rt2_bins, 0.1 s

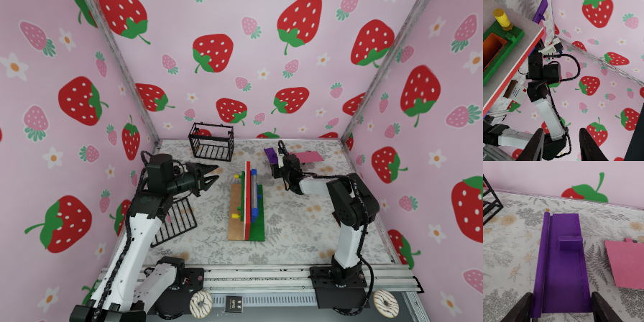R 490 -125 89, 83 21 -51, 23 -97 -2, 54. L 268 147 337, 55 -78 -30, 49 0 87, 33. Camera -117 65 878, 62 -1 -78, -1 -100 0

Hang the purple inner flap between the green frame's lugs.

0 131 130 138 127 127 125 218 129 133 126 131 134 134 167
